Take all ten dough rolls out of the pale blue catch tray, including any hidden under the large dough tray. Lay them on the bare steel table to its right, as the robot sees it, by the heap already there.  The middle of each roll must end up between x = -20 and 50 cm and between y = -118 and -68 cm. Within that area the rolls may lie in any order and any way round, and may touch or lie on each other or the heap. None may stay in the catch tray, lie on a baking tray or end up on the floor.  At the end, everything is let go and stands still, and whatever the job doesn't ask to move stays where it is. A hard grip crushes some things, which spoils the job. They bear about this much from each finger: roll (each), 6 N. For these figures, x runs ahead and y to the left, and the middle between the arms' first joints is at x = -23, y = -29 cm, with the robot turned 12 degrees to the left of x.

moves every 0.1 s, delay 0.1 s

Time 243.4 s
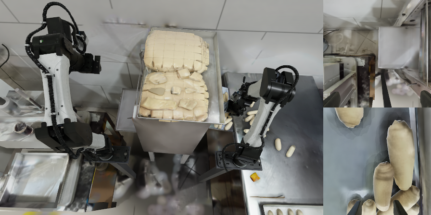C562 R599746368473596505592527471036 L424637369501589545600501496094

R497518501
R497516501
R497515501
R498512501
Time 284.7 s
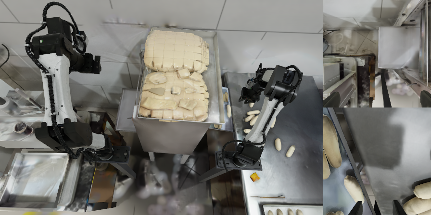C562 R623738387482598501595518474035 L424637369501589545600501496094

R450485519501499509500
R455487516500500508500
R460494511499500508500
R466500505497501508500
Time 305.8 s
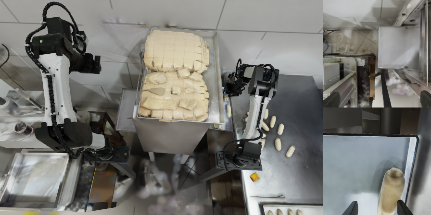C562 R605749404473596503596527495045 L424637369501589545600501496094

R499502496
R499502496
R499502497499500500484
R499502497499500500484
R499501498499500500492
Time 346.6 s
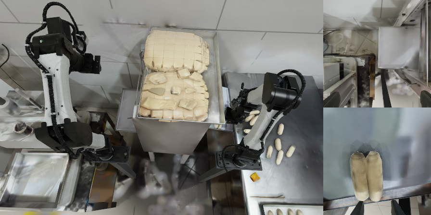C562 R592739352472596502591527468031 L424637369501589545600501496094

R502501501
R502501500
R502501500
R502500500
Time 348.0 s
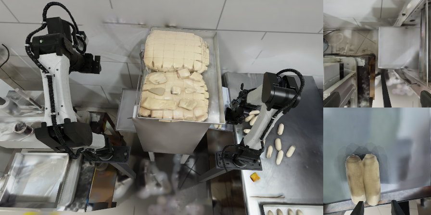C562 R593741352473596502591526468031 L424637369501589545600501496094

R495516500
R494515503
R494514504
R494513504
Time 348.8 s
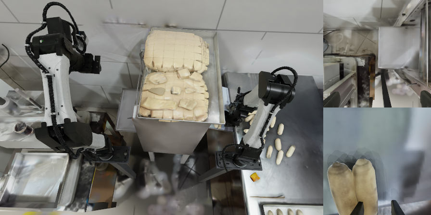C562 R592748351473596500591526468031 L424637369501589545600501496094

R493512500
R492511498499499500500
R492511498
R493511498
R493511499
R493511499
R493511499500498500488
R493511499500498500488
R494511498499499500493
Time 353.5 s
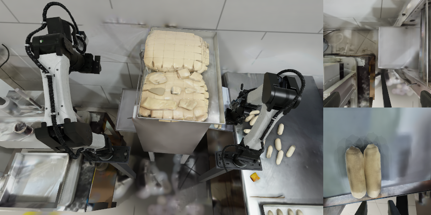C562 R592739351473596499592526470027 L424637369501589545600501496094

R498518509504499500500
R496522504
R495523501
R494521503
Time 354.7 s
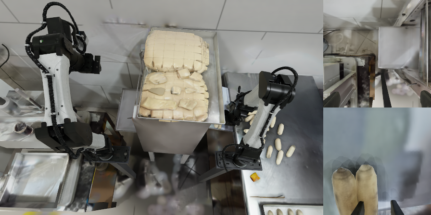C562 R592748353474596502592526471030 L424637369501589545600501496094

R493510496
R493510496
R493510496
R494509496
R494509496
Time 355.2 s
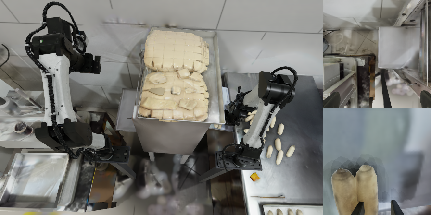C562 R592748353474596502592526471030 L424637369501589545600501496094

R494509496
R494509496
R494509496499500500488
R494509496499500500488
R496509496499500500493
R499509495
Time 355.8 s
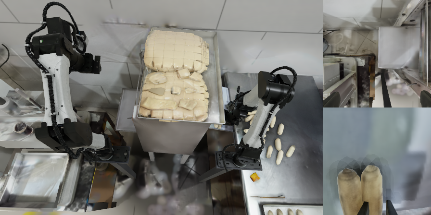C562 R591748353472596503592528471019 L424637369501589545600501496094

R499510495
R499510495
R499510495
R499510495
R500506495
R501502494
R504492494
R506483495
R508475495
R508470493
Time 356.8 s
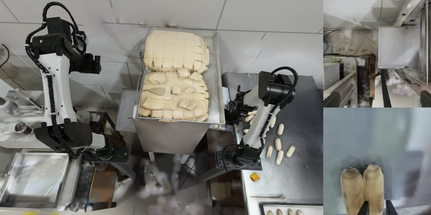C562 R591746354472596504592528471019 L424637369501589545600501496094

R507479489497499499500
R504489486495499499500
R501497485495498499500
R501499488495498499500
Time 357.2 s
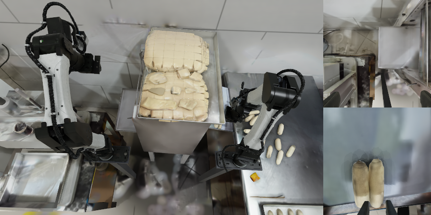C562 R593740355472596506592528471019 L424637369501589545600501496094

R502499490497499499500
R502499491497499499500
R502499493
R502499494
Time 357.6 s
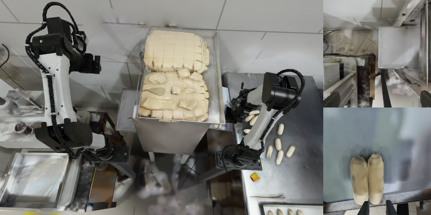C562 R593740353472596503592527471019 L424637369501589545600501496094

R502499496
R501499497
hold
hold
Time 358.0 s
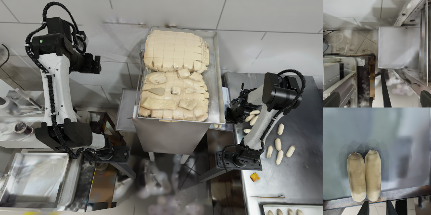C562 R593739352473596502592526471019 L424637369501589545600501496094

hold
hold
hold
R492500503500500500534
R484499506500501500534
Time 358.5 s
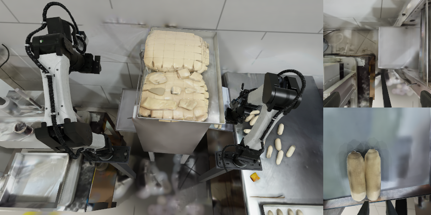C562 R593739352473596502592526471027 L424637369501589545600501496094

R474499510500502500518
R469498513500503500500
R476498513501504500500
R482498516502506500500
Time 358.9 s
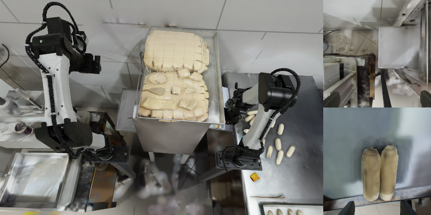C562 R586739352473596499593526472052 L424637369501589545600501496094

R485498518503506500500
R488498518503504500500
R492498518504503500500
R496498517504503500500
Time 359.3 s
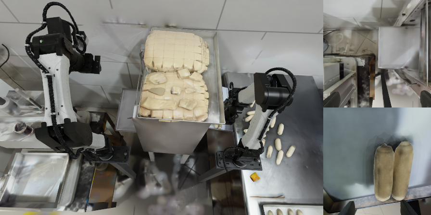C562 R582739352473596498592525469052 L424637369501589545600501496094

R497499515504502500500
R497499515504501500500
R497499515504501500500
R496503515505501500500
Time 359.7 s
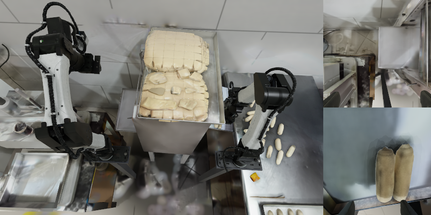C562 R582739354473596499591525468052 L424637369501589545600501496094

R496507513504501500500
R497511508503501500500
R497514504
R498514501
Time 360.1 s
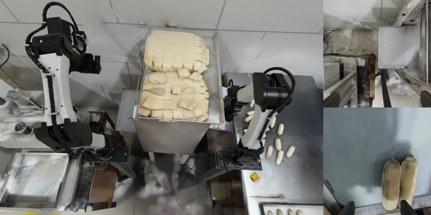C562 R581739357474596504591526468052 L424637369501589545600501496094

R498514499
R498514499
R498512496498499500500
R498510493497499500500
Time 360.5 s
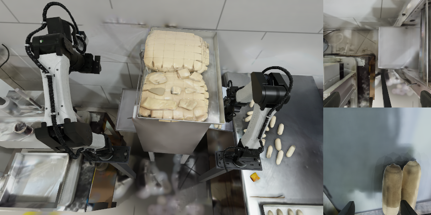C562 R581741358474596504591526468052 L424637369501589545600501496094

R499508494
R499508495
R499508495498499500489
R499508495498499500489
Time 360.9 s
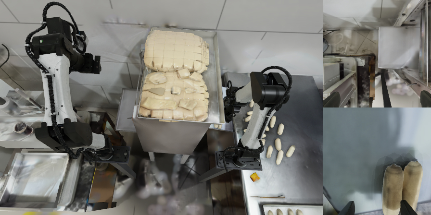C562 R581742357474596504591526468050 L424637369501589545600501496094

R499508495498500500493
R499508495
R500507496
R500504498
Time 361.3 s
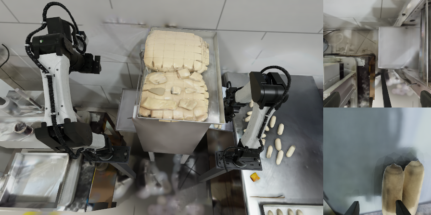C562 R580743357474596502591526468042 L424637369501589545600501496094

R500502499500500500488
R500501499500500500488
R499501499500500501493
R499500498
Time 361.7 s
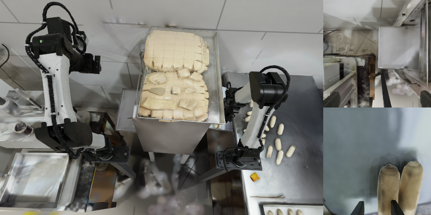C562 R581743356474597502591525468030 L424637369501589545600501496094

hold
R499500498
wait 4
R499500499
R498500499
R498500498
R498500498
hold
hold
hold
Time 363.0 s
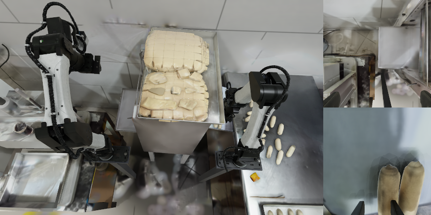C562 R581744356474596503591526468030 L424637369501589545600501496094

R500497500
R502494500
R502493500
R502492502
R504491504
R504490505
R505491508
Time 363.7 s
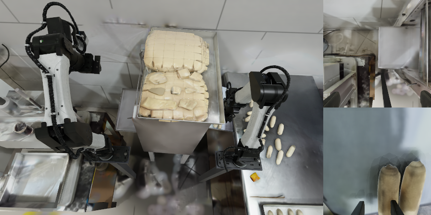C562 R580743356473596503591527467030 L424637369501589545600501496094

R506491511
R507492512
R508493513
R509495511
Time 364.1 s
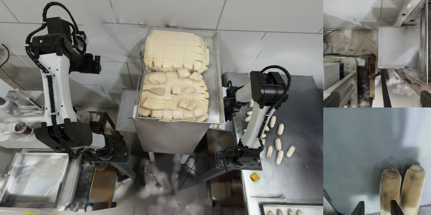C562 R581742359471596503590528468030 L424637369501589545600501496094

R508496508499499497500
R509497507498499497500
R509499506498499498500
R509499505498499498500
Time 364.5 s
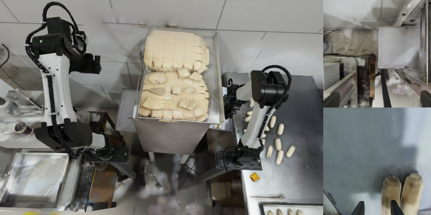C562 R581742362471596505590529468030 L424637369501589545600501496094

R509499506498499497500
R509498507498498497500
R509498507498498497500
R509498507498499497500
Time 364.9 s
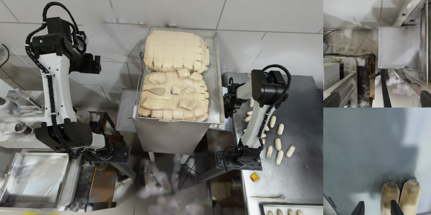C562 R582742364471596505590529468030 L424637369501589545600501496094

R510498506498499497500
R509499505497499497500
R510499507498499497500
R510499507498499497500
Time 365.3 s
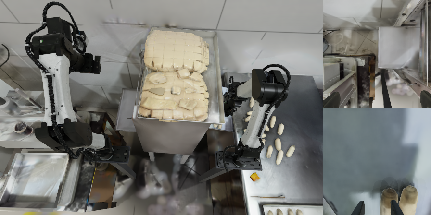C562 R583742366471596505590529469030 L424637369501589545600501496094

R509498506498499497500
R509500505498499497500
R508501505497499497500
R508502505497499497500
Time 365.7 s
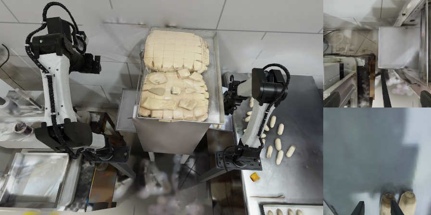C562 R584743369471596505591529469030 L424637369501589545600501496094

R508503504497499497500
R507504503498499497500
R507504501498500497500
R506505501498500497500
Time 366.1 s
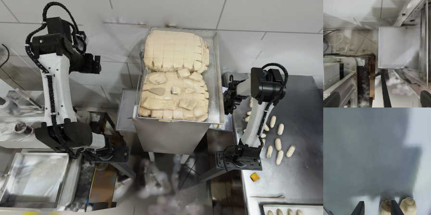C562 R584744369471596503591529469030 L424637369501589545600501496094

R505506504
R505505505
R504505506
R503505506502500497500
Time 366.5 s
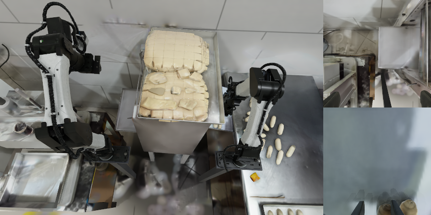C562 R584747368471596501590528468030 L424637369501589545600501496094

R503505507502500497500
R503503504502500497500
R503502500501500497500
R503501498501500497500
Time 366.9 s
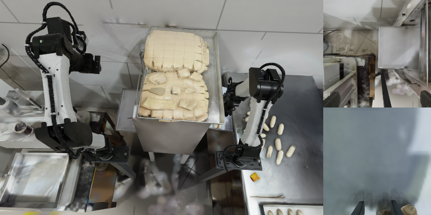C562 R584748368471596502591528468030 L424637369501589545600501496094

R502501496
R501499496501500497500
R501498498502500497500
R500497498502500497500
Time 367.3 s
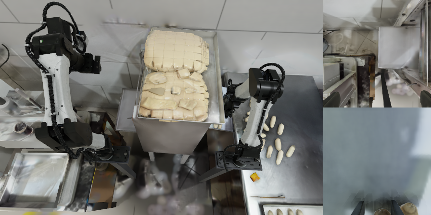C562 R584749365471596501590528468030 L424637369501589545600501496094

R500496498502500497500
R500496497501500497500
R499495494
R498495491
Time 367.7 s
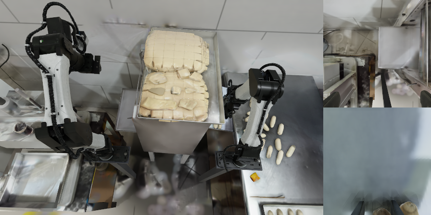C562 R584749365471596503590529468030 L424637369501589545600501496094

R497495490
R497495489
R497495489
R498496489
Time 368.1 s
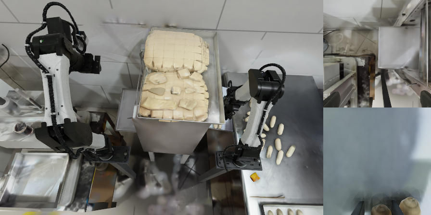C562 R583749363471596504590529468030 L424637369501589545600501496094

R497496489
R497496488
R497496488
R500500500500500500500
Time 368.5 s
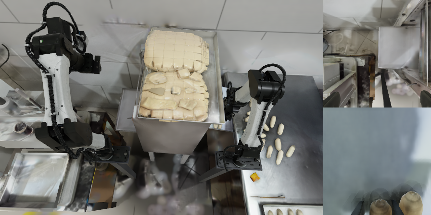C562 R582749361471596504590529468030 L424637369501589545600501496094

R500500500
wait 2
R500497499499500499500
R501495497498500498500
R500494493498500498500
R499494489498500498500
R497494484498500498500
R496494483
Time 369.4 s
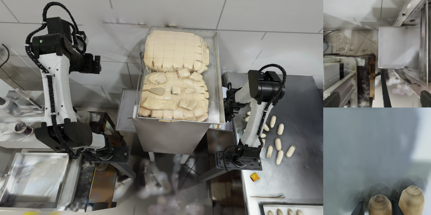C562 R582749359471596503590529468030 L424637369501589545600501496094

R496495487
R497496491
R498497495
R498498496
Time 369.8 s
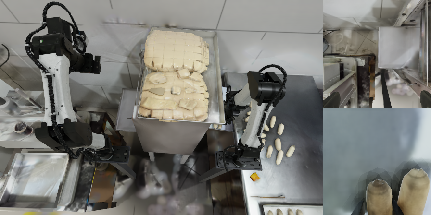C562 R581749355471596503590528468030 L424637369501589545600501496094

R498498496
R498498496
R498498496499499497489
R498498496499499497489
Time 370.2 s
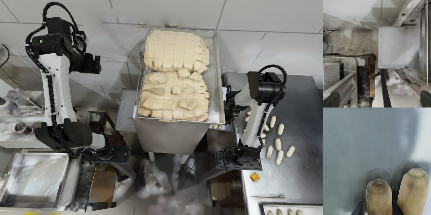C562 R581749355471596504590528467027 L424637369501589545600501496094

R498497497499499498494
R497497498
R497497498
R497497498
R497497498
R497497498
R498493498
R499489497
R502480497
R505471497
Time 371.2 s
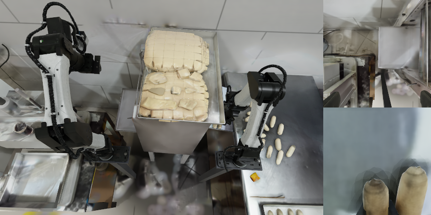C562 R581748355472596503590528467021 L424637369501589545600501496094

R508464498
R509464497
R508474495498499497500
R507484494497499497500
